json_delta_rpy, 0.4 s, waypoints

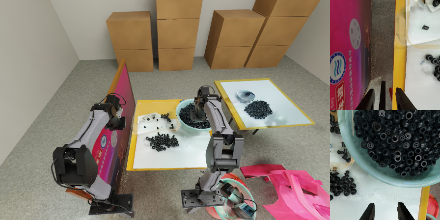R 369 -253 180, 29 1 -96, 0 -100 -2, 31. L 350 205 171, 29 0 -96, -1 -100 0, 30. Camera -130 -35 831, 67 -4 -74, -6 -100 0

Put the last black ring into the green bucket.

{"right": {"position": {"x": -0.3, "y": -2.2, "z": -0.5}, "rotation": {"roll": -0.8, "pitch": 0.0, "yaw": -0.4}}, "left": {"position": {"x": 0.0, "y": 0.0, "z": 0.1}, "grip": 0.34}}
